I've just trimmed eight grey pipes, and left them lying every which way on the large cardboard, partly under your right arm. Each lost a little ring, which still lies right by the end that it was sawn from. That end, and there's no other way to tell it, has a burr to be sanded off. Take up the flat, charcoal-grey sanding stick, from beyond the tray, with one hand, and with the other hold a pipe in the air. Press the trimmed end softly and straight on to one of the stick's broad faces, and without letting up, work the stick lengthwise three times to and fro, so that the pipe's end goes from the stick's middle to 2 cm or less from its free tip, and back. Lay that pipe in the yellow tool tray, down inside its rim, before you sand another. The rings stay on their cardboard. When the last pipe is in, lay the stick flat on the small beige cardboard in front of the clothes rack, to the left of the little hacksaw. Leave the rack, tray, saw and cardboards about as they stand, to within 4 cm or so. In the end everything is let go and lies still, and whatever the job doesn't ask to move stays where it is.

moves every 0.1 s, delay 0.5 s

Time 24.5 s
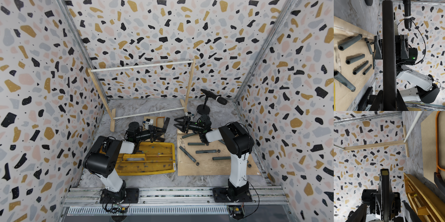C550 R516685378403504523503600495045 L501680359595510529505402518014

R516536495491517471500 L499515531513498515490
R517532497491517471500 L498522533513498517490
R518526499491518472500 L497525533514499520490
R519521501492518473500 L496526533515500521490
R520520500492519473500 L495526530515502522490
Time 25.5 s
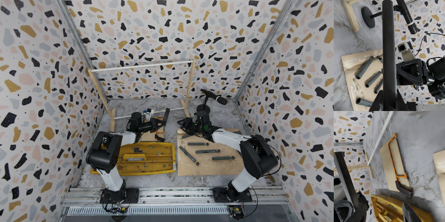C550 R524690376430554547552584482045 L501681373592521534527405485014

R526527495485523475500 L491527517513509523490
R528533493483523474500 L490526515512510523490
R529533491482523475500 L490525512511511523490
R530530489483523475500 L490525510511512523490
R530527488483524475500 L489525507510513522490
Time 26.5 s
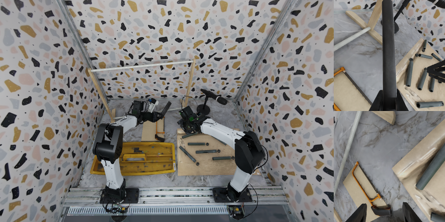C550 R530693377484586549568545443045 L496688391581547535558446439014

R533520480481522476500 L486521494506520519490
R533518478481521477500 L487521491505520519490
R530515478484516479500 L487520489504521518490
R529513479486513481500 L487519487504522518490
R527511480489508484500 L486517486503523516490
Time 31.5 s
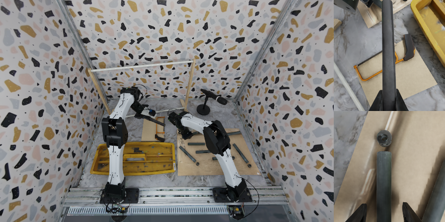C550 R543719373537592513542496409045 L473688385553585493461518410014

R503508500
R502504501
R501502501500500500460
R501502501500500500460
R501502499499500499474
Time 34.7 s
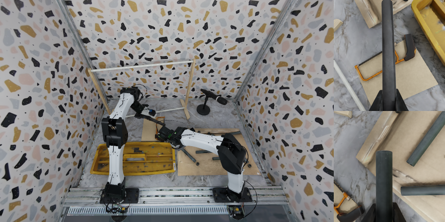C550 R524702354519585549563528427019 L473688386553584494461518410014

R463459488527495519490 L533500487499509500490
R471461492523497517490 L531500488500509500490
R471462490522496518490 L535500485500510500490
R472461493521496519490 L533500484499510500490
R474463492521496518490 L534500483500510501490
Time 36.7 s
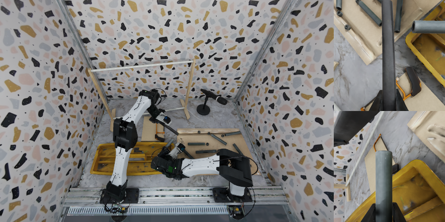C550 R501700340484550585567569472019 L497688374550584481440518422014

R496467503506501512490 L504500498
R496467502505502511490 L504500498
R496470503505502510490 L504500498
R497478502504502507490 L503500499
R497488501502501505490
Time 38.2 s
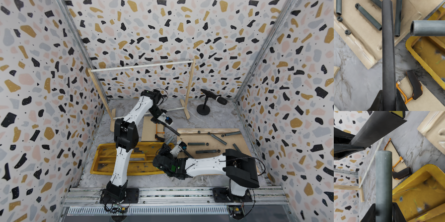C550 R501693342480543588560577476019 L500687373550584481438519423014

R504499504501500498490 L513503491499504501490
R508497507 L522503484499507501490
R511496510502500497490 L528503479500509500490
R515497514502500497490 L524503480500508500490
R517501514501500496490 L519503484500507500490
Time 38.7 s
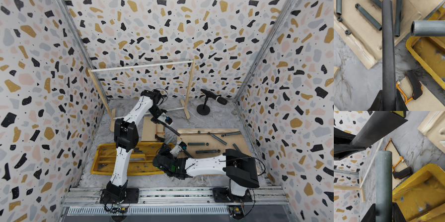C550 R500692342480543588559577476019 L500687373550584481438519424014

R516505511500499496490 L509503492500503501490
R512506508499498496490 L504503497
R509507506499498496490 L493503503499498501490
R508507505499499496490 L486503508498496501490
R508507504499499496490 L476503514498493502490
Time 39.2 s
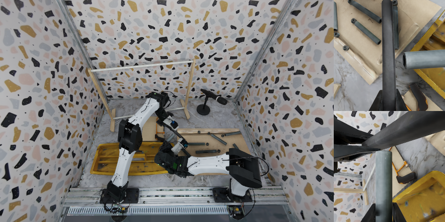C550 R503689345481540590557579477019 L509687366547584475431519430014

R508508503499500496490 L465503522498490502490
R508508503499500496490 L458504526498488503490
R509508503499500496490 L455504526498487503490
R509508503500500496490 L463505519498490503490
R506505502 L471506513498493504490
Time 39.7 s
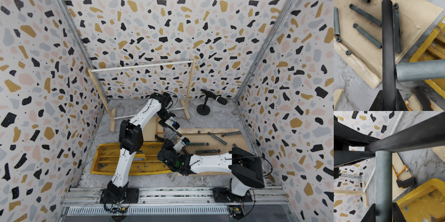C550 R504688347480540589558578478019 L511686366549584476430521431014

R503501502 L482506505498497504490
R501498501 L489506501498499504490
R500498501 L497507494498501504490
L504507490498503504490
R500498500 L516507482498507504490
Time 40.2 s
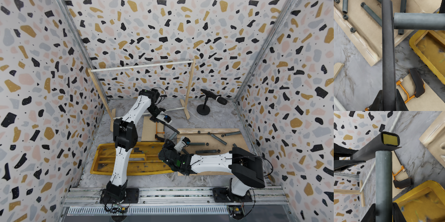C550 R506690347480542589560577477019 L499686375553583483441521422014

L526507474498510504490
L523507475498510505490
L523507472498510505490
L521507472498510505490
L513508477498508505490
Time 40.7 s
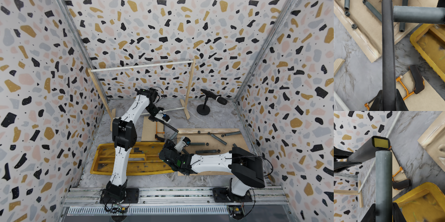C550 R507691348481542589561576477019 L497686377554583484443522421014

L509507479498507505490
L505507481498506506490
L500507486498503506490
L496507489497502506490
L487507497497499506490
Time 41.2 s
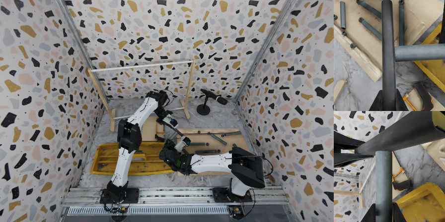C550 R507690348481541589561576478019 L510686369552583478433523429014

L480507504497496505490
L469507513497493505490
L459507521497489505490
L461507519497490505490
L460508518497490506490
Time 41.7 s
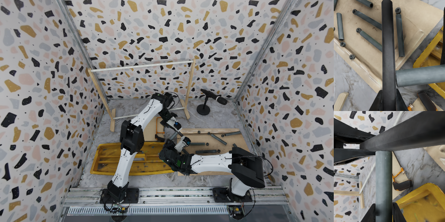C550 R507690348481541589560576478019 L515686365550583475429523433014

L461508517498490506490
L468508511498493506490
L470508510498493505490
L473508508498495505490
L480508503498497505490
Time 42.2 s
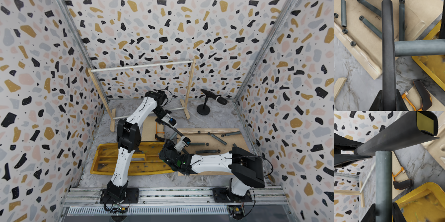C550 R506690348480541589560577478019 L506685372553582479436523427014

L485508501498498505490
L495508495498501505490
L503508490498503505490
L514508482498507505490
L524508474498510505490
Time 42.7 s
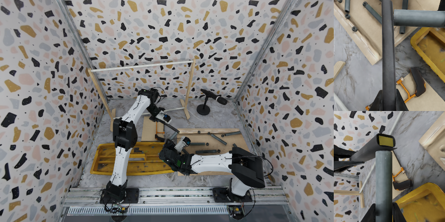C550 R507690348481541589561576478019 L498686377554582483443522421014

L522507475498510505490
L522507472498510505490
L520507472498510505490
L513508477498508506490
L510507479498507506490
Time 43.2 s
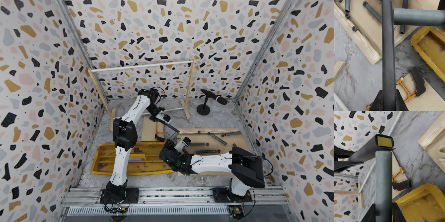C550 R507690347481542589561576478019 L500686376554582483441522422014

L506507482498505506490
L500507488498503506490
L496507491498502505490
L487507499498499505490
L480507505498496505490
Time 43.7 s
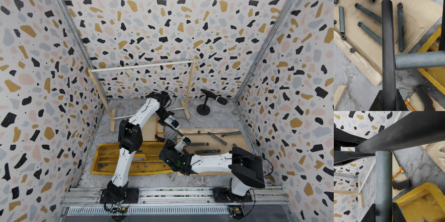C550 R507690347481542589561576478019 L511686368552583477432523430014

L470507513498493505490
L460507521497489505490
L462507519498490505490
L460507519498490506490
L460507517498490506490
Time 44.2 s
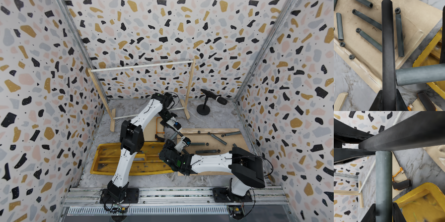C550 R507690347481541589561576478019 L515686365550583475429523433014

L467507511498493506490
L469507510498493506490
L473507507498495505490
L480507503498497505490
L484507501498498505490
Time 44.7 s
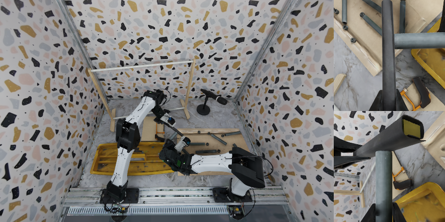C550 R506690348480541589560577478019 L505686373553582480437522425014

L494507495498501505490
L502507490498503505490
L514507481498507505490
L524507474499510505490
L522507475498510505490
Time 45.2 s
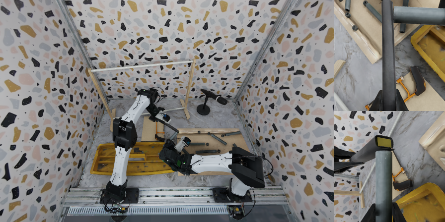C550 R507690348481541589560577478019 L497686377554582484443522421014

L522507472498511505490
L518507473498509506490
L512507477498507506490
L509507479498507506490
R499498501 L507506481498506505490
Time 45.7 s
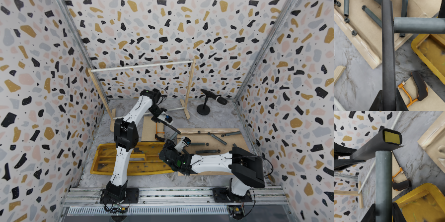C550 R507690347481542589561576477019 L503686374553582481439522424014

R499498501 L500506486498504505490
L496506490498502505490
R495500496 L493506493498501505490
R491501493 L492506494498500506490
R489502490 L492506494498500505490
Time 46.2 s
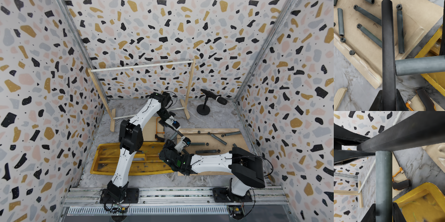C550 R507691347481542589561576478019 L513686367551583476431523432014

R488503489 L492506494498500505490
R491506491 L494505495498500505490
R492510492 L496502497500500503490
R493513492498501497490
R491513490498500497490
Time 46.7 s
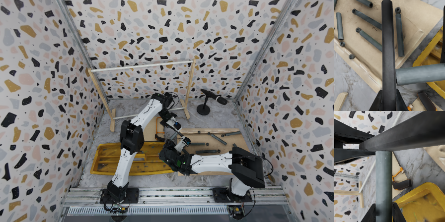C550 R506690347481541589560577478019 L514686365550583475429522433014

R491512490499500497490 L500497502
R492512490499500497490 L501496502
R492512491498499497490 L502496502
R493512493498499497490 L502495502
R494512494498498497490 L502496502
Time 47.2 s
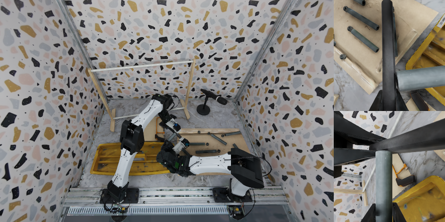C550 R504689345481540590558578478019 L512688363546584472428517433014

R494512493498498497490 L502496502
R494513493498498497490 L502496502
R495511494498498497490 L502496502
R497506497 L502496502
R498502499 L502496502
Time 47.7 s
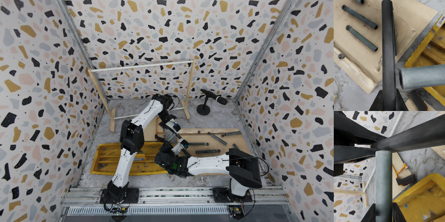C550 R503689344482539590558579477019 L512689363545585472428516433014

L501497501
L501498501
L501498501
hold
hold
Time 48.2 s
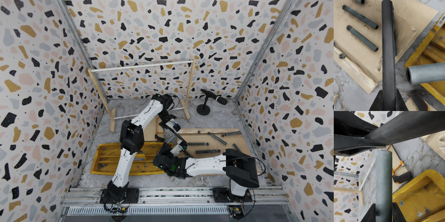C550 R502692343482541590560576477019 L512688363545585473428517433014

hold
L496500504499499500490
L492500508499497500490
R499501499499498500490 L481501516499494500490
R499501498498497500490 L469505523498490501490
R499501498498496500490 L468506523497490502490
R500500498498494499490 L465506523497489502490
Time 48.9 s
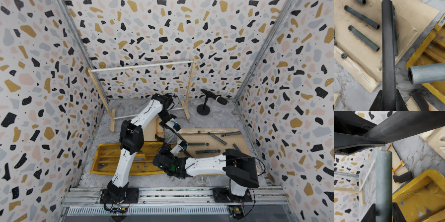C550 R502692343482541590560576477019 L512688364546585473428518433014

R501500497498492498490 L466506521497490502490
R501499497498490498490 L463508521497489502490
R501495497499492500490 L470509516496491502490
R500492497498488501490 L469509515496491502490
R499492497497485500490 L467510515496491502490
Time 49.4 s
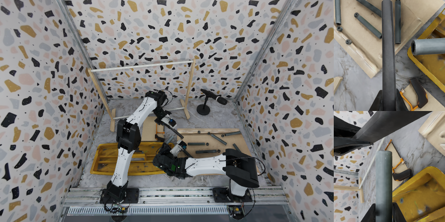C550 R501692342480542588561576477019 L505686371550584480435521427014

R500493497497485499490 L469510514496491502490
R497493495496481499490 L471510512496492502490
R496494493495477498490 L477511508496494502490
R496496491495473496490 L487511503495497502490
R495495490495472496490 L492512500495498502490
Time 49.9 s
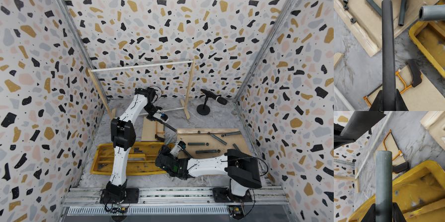C550 R500695340472547583566573481019 L492685379552584487445521419014

R493495488496470495490 L495512499495499502490
R493497487496469495490 L495514498495499502490
R494499486497469493490 L495514498495499502490
R496500484497469492490 L496514498495499502490
R496500483498469492490 L496514498495499502490
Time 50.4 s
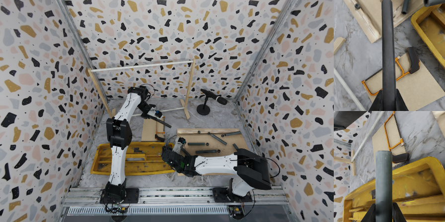C550 R500696338457556571573568491019 L484685383553584492452522415014

R495497484498468493490 L496513498495499502490
R494492485500468494490 L497512498496500502490
R491488487501468495490 L498508498497500502490
R491489486502468495490 L499503499
R493493486502468494490
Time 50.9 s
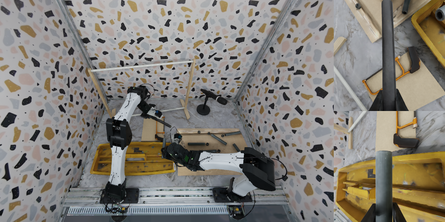C550 R499698335442566549579561511019 L484684383553584492452522415014

R495498486502469493490
R497503486502469492490
R498503485503469492490
R498502486504469492490
R498501486505469493490
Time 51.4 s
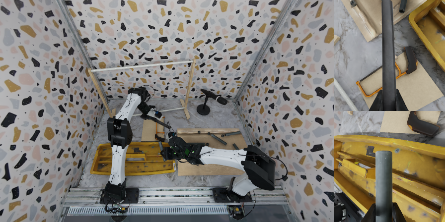C550 R498697332437573525576553537019 L483688383552585488452518414014

R498501487505469494490
R499502487506469494490
R500502488506469494490
R500502488506469495490
R500502487506469495490
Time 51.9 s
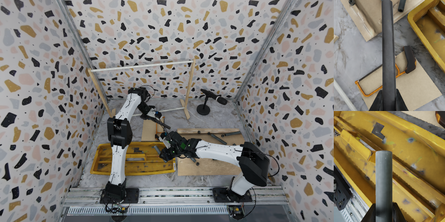C550 R496698329440580507566545560019 L483688383551585488452517414014

R501502486507469496490
R501502485507469496490
R502501488504477498490
R500501487504477499490
R500501486504475499490
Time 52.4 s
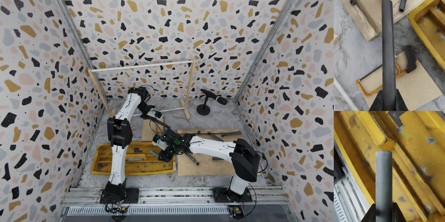C550 R494699326449586492542533584019 L483688383551585489452517414014

R498500486505475499490
R497500486505476500490
R499500488503481501490
R500500490502486501490
R500499493500491501490
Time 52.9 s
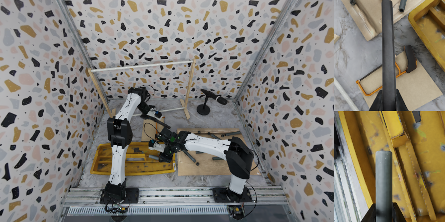C550 R494701325457589486518524595019 L483688383551585489452517414014

R499498494499494501490
R499498495498496501490
R499498495498497501490
R499498495498497501490
R498498496498497501490
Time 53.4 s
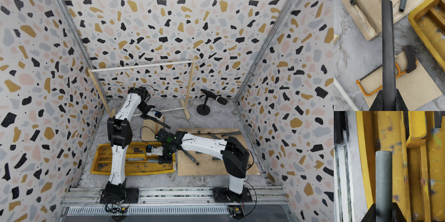C550 R493701322462591483497517598019 L483688383551585489452517414014

R498498496498498501490
R499499497
hold
hold
hold
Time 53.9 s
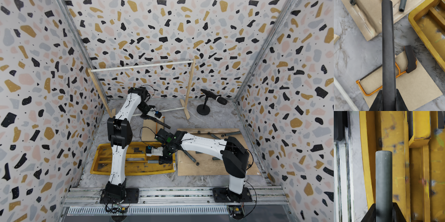C550 R494701322463591482494517598019 L483688383551585489452517414014

hold
hold
R501504501
R501509501
R501521501500499500490
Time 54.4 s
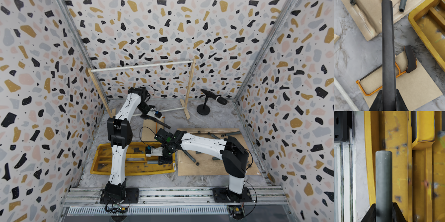C550 R493701321463591480492519598019 L483688383551585489452517414014

R501533501
R502544501
R501546502
R499537503
R497528504502500503490
R496519505502500504490
R497516504502500503490
R498512503501500502514
R500509502501500501510
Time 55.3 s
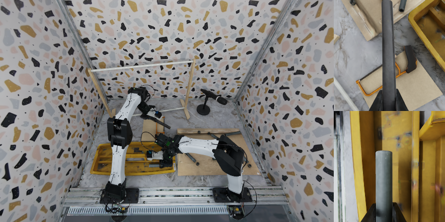C550 R494712320465591478492520598019 L483688383551585489452517414014

R501506502501500501508
R503506501
R504506501
R504506500
R503504500
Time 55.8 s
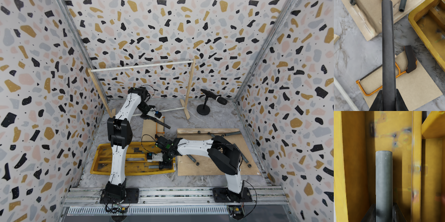C550 R493719320463590479491519598024 L483688383551585489452517414014

R501497501
R501491501
R501474501
R500458500
R507443504502504500500
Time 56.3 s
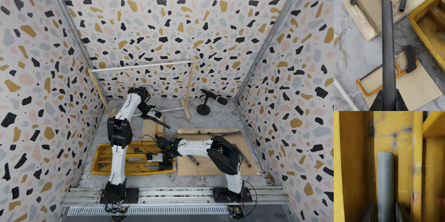C550 R493720320462590479490518598028 L483688383551585489452517414014

R513432507504508501500
R528444510505515499504
R540461515505521496500
R538480515504520495500
R543492515504522492500
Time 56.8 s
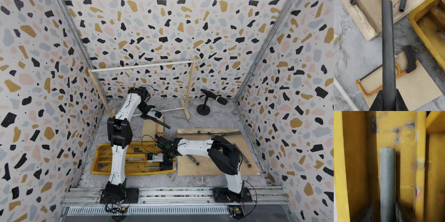C550 R494718320465591478490520598028 L483688383551585489452517414014

R543493516505523492500
R537491515505521494500
R538488517506522495506
R540489519506524495506
R536493516505521495500
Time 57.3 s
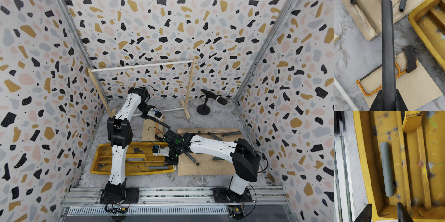C550 R503702322461591487504516599031 L483688383551585489452517414014

R539494517506522495500
R542496517506523494500
R537496515505520495500
R536495516506520495506
R533496515505519495506
